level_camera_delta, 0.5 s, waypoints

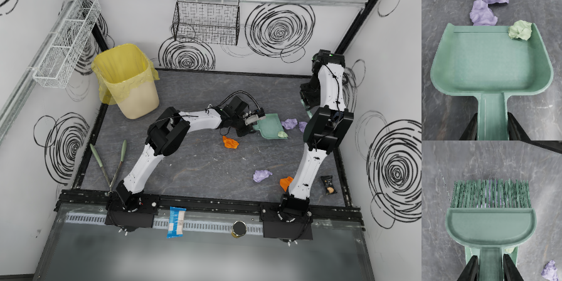R 411 769 590, 10 99 3, 20 1 -98, 23. L 197 889 549, 71 69 14, 19 0 -98, 26. Camera 945, 1 88 48, 100 -1 0

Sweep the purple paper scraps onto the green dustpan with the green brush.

R541539517498500513477 L499533504499499501474
